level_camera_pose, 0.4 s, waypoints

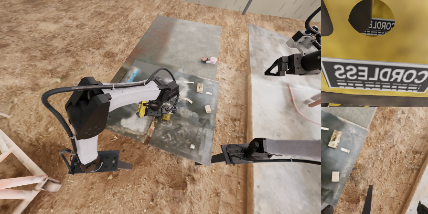R 485 322 346, -3 88 47, 100 -1 7, 92. L -32 578 296, -19 97 15, -7 14 -99, 44. Camera 648, 2 87 49, 100 -2 0
R621580337497588547600499507092 L492645324481597515493514401044

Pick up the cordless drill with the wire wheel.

L492647324481597516493515401000
